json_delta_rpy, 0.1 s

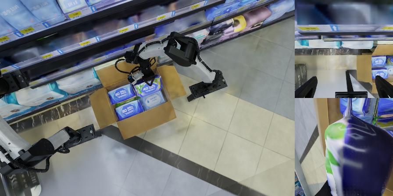R 158 -91 264, -54 2 -84, 84 5 -54, 38. L 270 445 602, 45 -2 -89, -1 -100 2, 94. Camera -93 17 1251, 16 -6 -98, -36 -93 0

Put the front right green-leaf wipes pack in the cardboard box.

{"right": {"rotation": {"roll": 0.1, "pitch": 0.0, "yaw": -0.2}, "grip": 0.30}}
